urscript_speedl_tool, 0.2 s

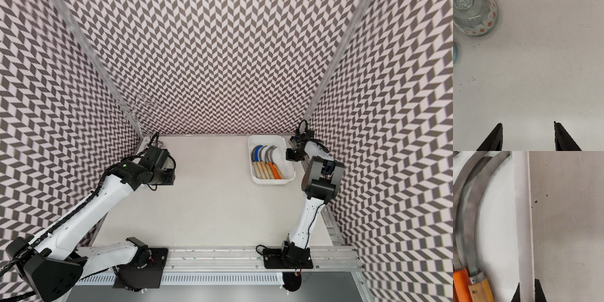R 371 741 540, -16 92 37, 98 18 -1, 6. L -270 595 329, 0 89 45, 100 1 -1, 46. Camera 798, -1 78 63, 100 1 0

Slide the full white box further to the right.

speedl(in_tool([-0.001, -0.006, 0.000, 0.03, 0.00, 0.02]), a=5) # right
rq_move(255) # right
speedl(in_tool([0.000, 0.000, 0.000, 0.00, 0.00, 0.00]), a=5) # left
rq_move(130) # left
